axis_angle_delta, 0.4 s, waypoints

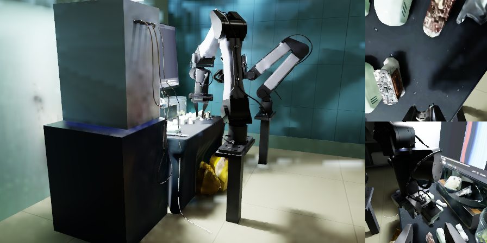R 208 -131 195, 34 94 -1, 94 -34 -2, 36. L 227 59 41, 8 -4 -100, -94 -34 -6, 19. Camera -209 1203 270, 40 -89 -21, -91 -41 0

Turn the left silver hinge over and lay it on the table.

right position: 0.0 0.0 0.0; gripper: 3.6
left position: 0.2 -0.3 0.1; rotation: 0.52 -0.47 -0.71 1.0; gripper: 1.7
